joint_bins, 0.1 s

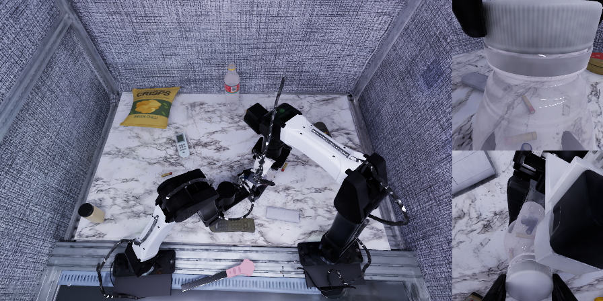R joints 35 102 92 -81 0 -110, 267 -119 163, 0 -1 -100, 58 82 -1, 39. L joints -58 131 42 86 1 1, 264 -115 63, 52 -85 -8, -85 -53 -1, 53. Camera -100 20 882, 51 0 -86, -5 -100 -3

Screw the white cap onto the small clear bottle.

128 128 128 128 128 131 71 128 128 128 128 128 128 117
